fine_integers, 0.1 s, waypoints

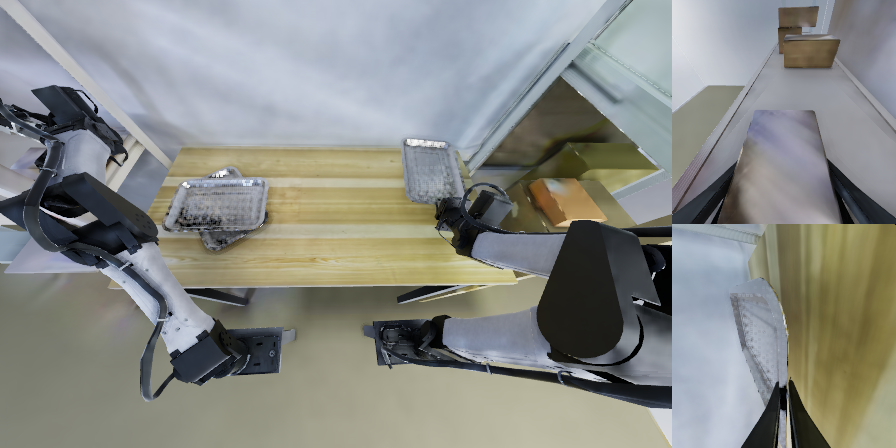R 380 -363 73, 84 -12 -53, -52 8 -85, 7. L 456 691 193, -5 94 -34, 100 5 -2, 75. Camera 56 3 567, 47 -5 -88, -5 -100 3
38049,-36287,7318,-14962,17391,-9584,677,45639,69108,19274,-14222,-14724,-9833,7469

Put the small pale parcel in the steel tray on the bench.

38149,-36566,8602,-14827,17260,-9815,0,45320,68086,21877,-13977,-14645,-9870,5506
